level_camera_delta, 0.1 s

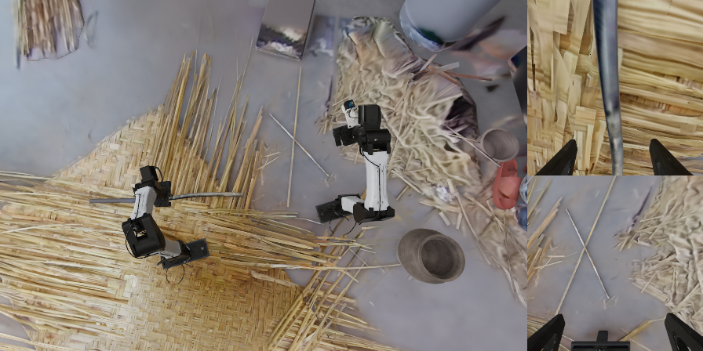R 310 1081 369, -12 90 41, 95 -1 30, 95. L -446 1374 155, 2 100 -1, -5 1 100, 66. Camera 1480, 0 98 18, 100 0 0

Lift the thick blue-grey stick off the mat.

L500530497499498500499
